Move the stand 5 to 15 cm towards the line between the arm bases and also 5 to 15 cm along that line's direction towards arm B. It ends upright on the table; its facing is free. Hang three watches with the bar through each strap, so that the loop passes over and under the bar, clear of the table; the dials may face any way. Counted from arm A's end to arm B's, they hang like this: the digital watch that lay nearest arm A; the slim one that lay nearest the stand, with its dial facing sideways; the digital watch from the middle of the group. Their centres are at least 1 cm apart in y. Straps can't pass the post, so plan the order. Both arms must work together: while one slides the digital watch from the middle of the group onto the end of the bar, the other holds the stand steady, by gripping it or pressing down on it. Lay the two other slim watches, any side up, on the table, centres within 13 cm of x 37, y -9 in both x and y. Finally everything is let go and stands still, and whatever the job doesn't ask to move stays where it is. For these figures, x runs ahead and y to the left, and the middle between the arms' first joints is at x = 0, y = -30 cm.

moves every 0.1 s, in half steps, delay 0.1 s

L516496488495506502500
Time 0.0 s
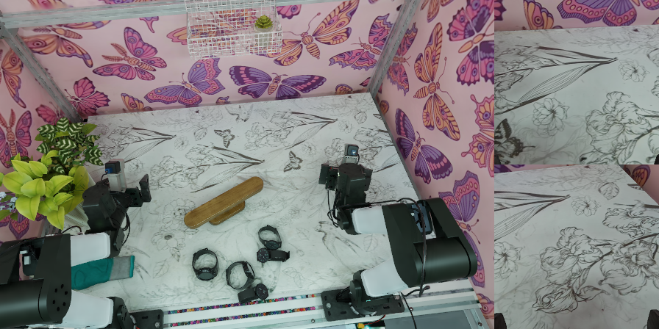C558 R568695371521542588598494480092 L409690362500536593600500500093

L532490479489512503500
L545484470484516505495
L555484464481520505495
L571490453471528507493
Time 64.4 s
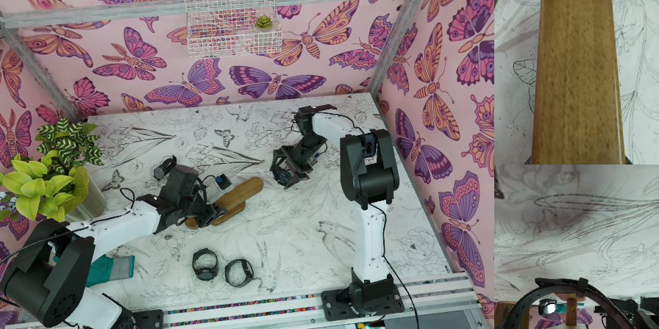C558 R518703363444578471551505414074 L476700341557575534552500415049

R486474504506500510500
R488478505505500507500
R491486504504500505500
R495494504
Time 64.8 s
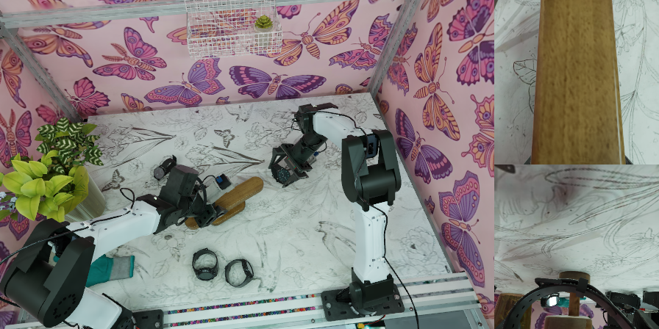C558 R516700363442577473551508414074 L476700341557575534552500415049

R496496502
R498496503
R498496503
R488494500
R477492496
R469490494
R465490492
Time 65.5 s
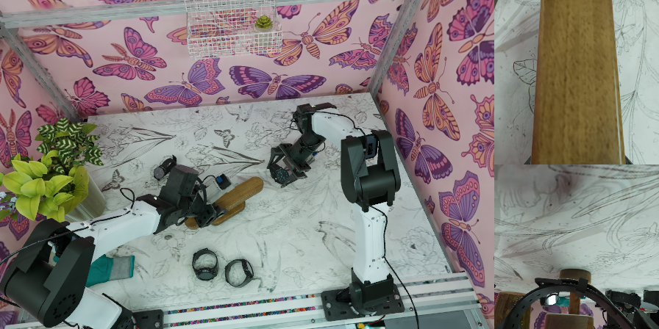C558 R514699363442577473552509415074 L476700341557575534552500415049

R466494490
R469498489
R469502485
R468502484
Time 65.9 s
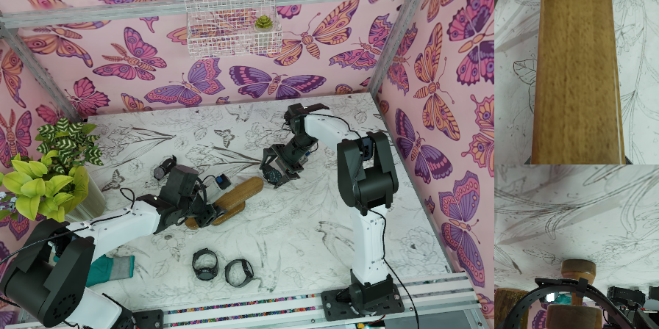C558 R509698361442577473552510415074 L476700341557575534552500415049

R466502483
R465502485
R465502485
R465504485
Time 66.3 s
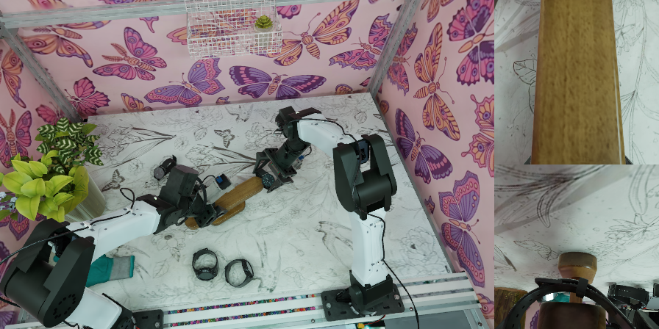C558 R503698357442577472553509415074 L476700341557575534552500415049

R465502485
R462500486
R457498483
R457498483
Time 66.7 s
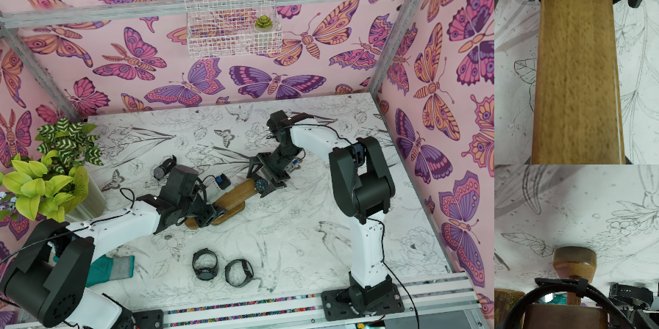C558 R499698354443577472552508415074 L476700341556575534552500415049

R466500487
R469500489
R474500492
R474500492
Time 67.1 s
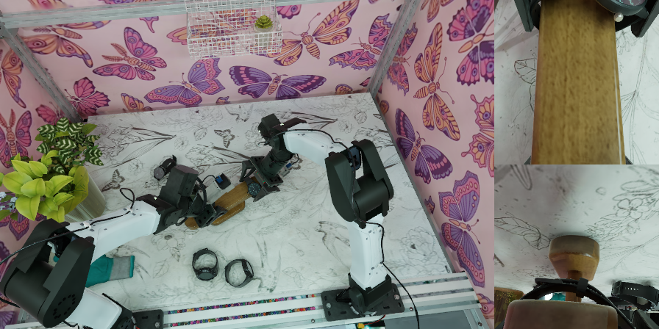C558 R494698351443577472552508415074 L476700341556575535552500415049

R477500492
R480500495
R484504496
R484506496
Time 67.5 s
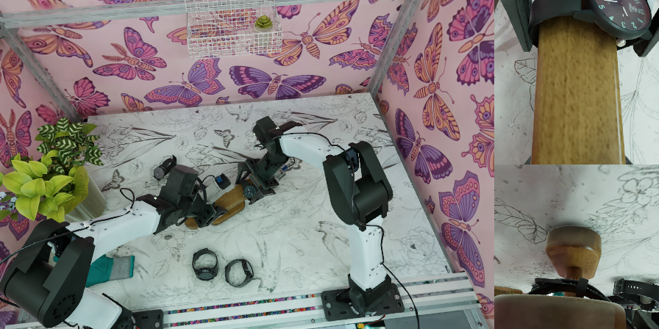C558 R491698349443577472552508415074 L476700341556575535552500415049

R485508494
R489506496
R493504501
R496502502
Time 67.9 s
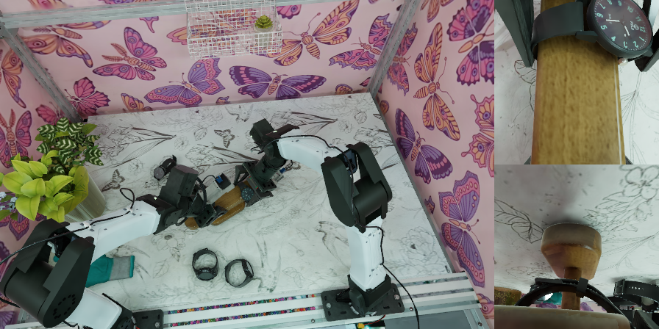C558 R489699348442577473552508415074 L476700341556575535552500415049

R498502503
hold
hold
hold
hold
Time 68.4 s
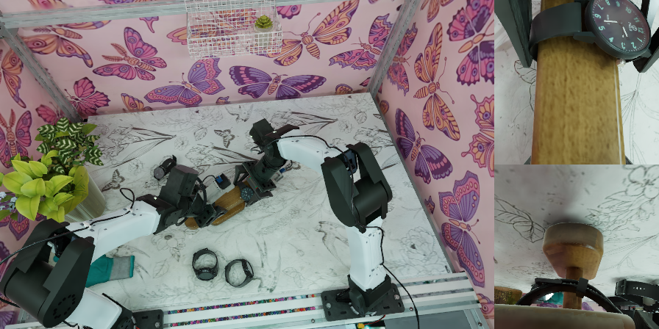C558 R489699348442577473552509415074 L476700341556575535552500415049

hold
hold
hold
hold
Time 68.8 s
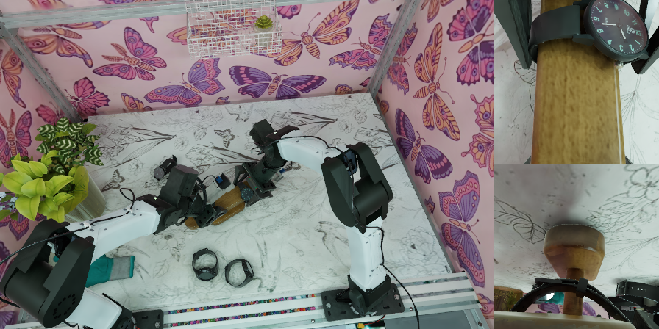C558 R489699348441577473551509415074 L476700341556575534552500415049

hold
hold
hold
R500500500500500500519
R500500500500500500519
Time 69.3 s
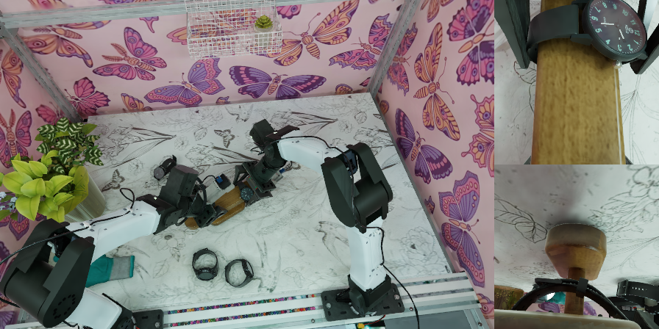C558 R489699348441576474551510415077 L476700341556575534552500415049

R500500500500500500512
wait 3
R517492507
R532480516
R545468521
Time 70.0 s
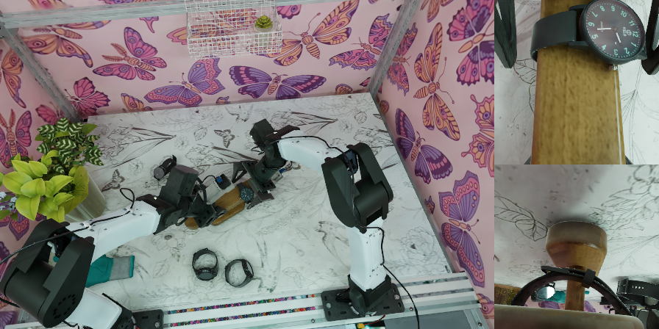C558 R489699348441576473551510414091 L476700341556575534552500415049

R550456529
R563432527503494502500
R574414519503490502500
R571426492518470508500
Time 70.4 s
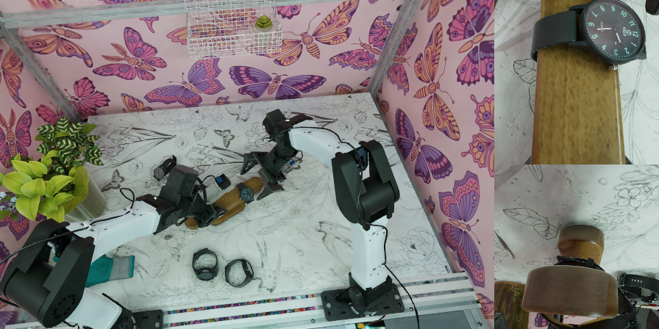C558 R497693354440576475549510414091 L476700341557575534552500415049

R563448467533448514500
R552472437545432518500
R546490427550424521500
R543496428555422524500
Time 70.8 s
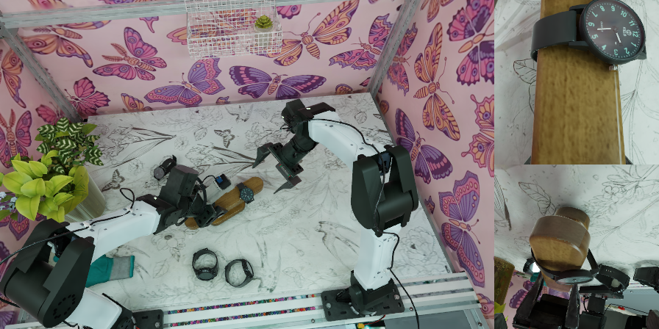C558 R507684350440576476564528428091 L476700341557575534552500415049

R544494438560422525500
R539494444563420527500
R533496445565420528500
R528502447565418528500
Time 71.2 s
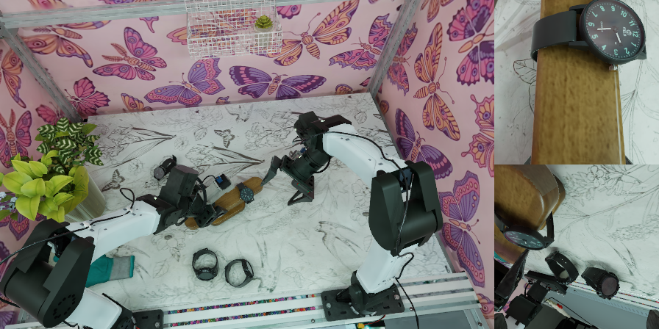C558 R514682338440576475580553471091 L476700341557575534552500415049

R522504448564420529500
R514508451564420529500
R507510451566420530500
R496514450566420530500
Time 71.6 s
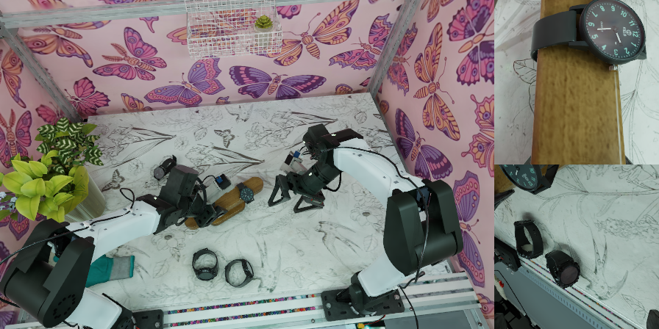C558 R518683328440576475574565518091 L476700341557575534552500415049

R487516449566420530500
R476520449565420532500
R468522452565420532500
R458528456565420532500
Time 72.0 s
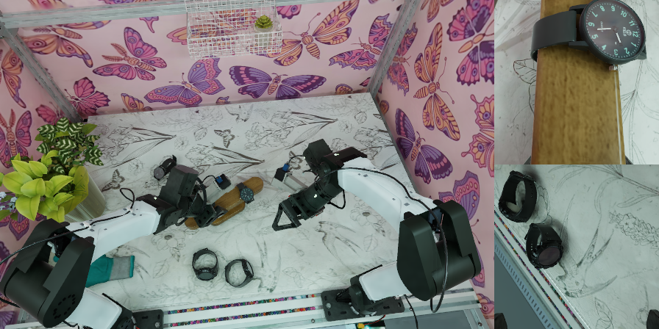C558 R516687318440576475550561561091 L476700341557575534552500415049

R451530456565422532500
R448530459564424534500
R447530461564426534500
R452526468560434532500
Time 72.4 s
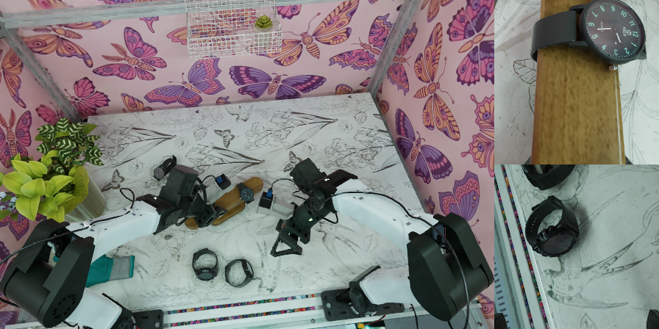C558 R510692307440575472513544589091 L476700341557575534552500415049

R454524476555440529500
R462518486546452524500
R467516493539460520500
R476514498532470516500
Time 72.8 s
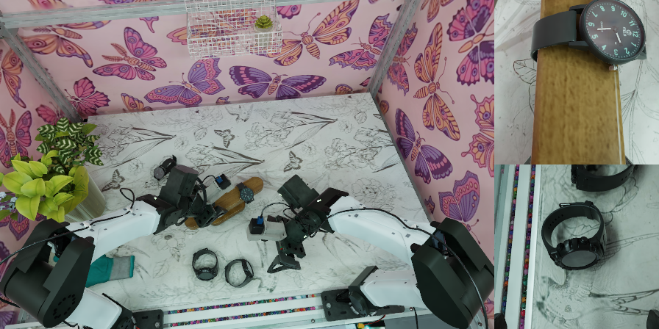C558 R505695302439573471483524596091 L476700341557575534552500415049

R480512498527476513500
R485510498523480508500
R487510499519484506500
R489508503514490503500
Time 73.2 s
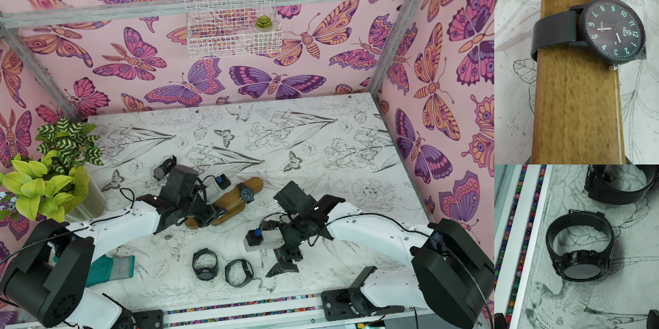C558 R503696300438573472473514595091 L476700341557575534552500415049

R494508506510494503500
R496506507506496501500
R497506505506496501500
R498506503
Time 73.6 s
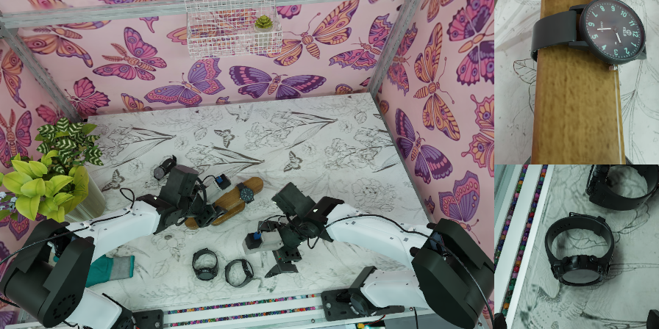C558 R502697300437573473470510595092 L476700341557575534552500415049

R500506504
R500506504
R500506504
R498506503
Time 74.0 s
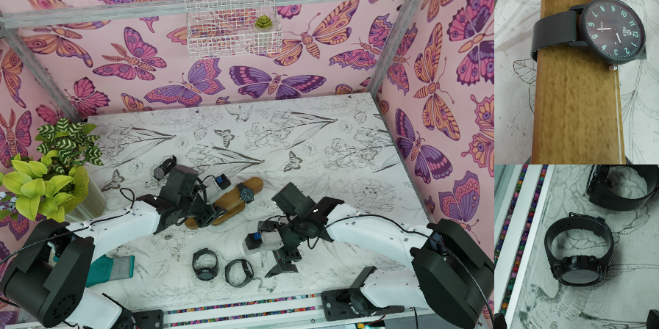C558 R502697300437573473470509595092 L476700341557575534552500415049

R498506503
R498506503
R500506504
R500506504
R501506503
R501506503
R499506502
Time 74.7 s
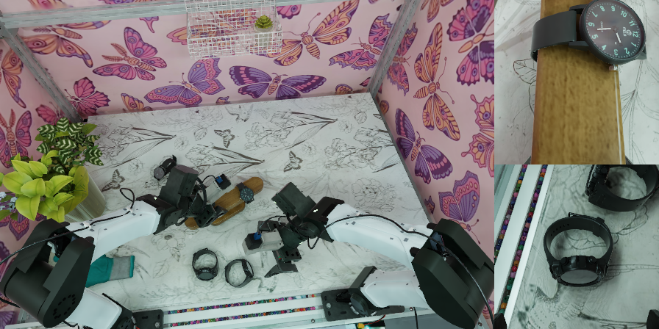C558 R502697301437573473469508595092 L476700341557575534552500415049

R499506502
R501506503
R501506503
R499506502
R499506502
R499506502
R501506503
R501506503
R500506500
R477514492499502497500
R455524482
R438532476499504497500
R432536482498510499500
R448526498500514500500
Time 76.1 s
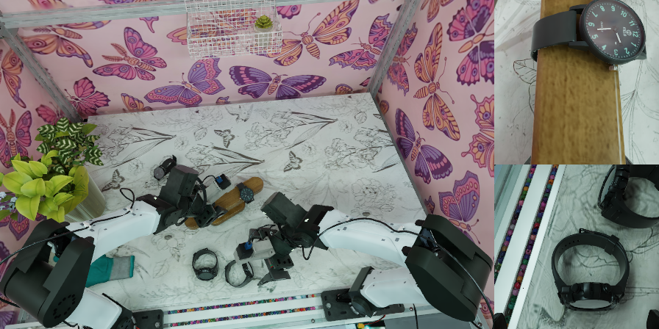C558 R496700296439574471466508594092 L476700341557575534552500415049

R457526508502514501500
R463528509502512501500
R471528507500510500500
R477530503500506500500
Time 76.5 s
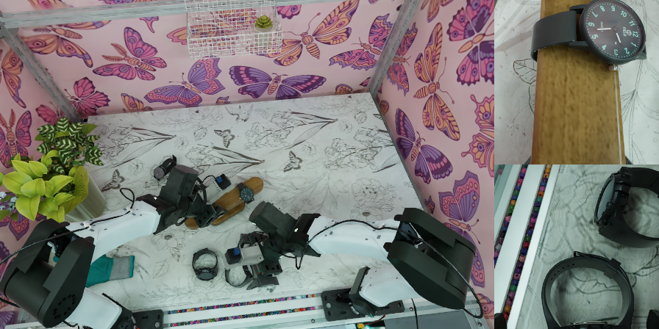C558 R489705294438574473469508595092 L476700341557575534552500415049

R480528507
R483528506
R484528505
R486524504
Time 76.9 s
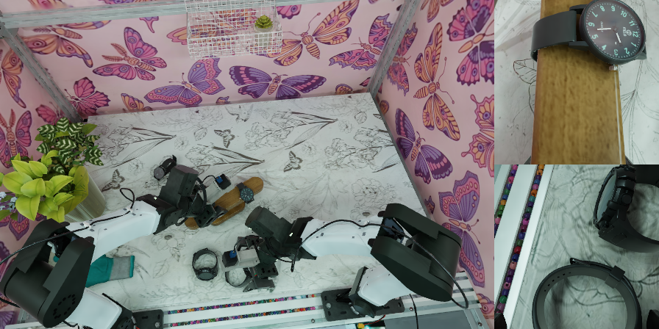C558 R488708294438574474470508595092 L476700341557575534552500415049

R485522506
R489520503
R489520503
R489522503
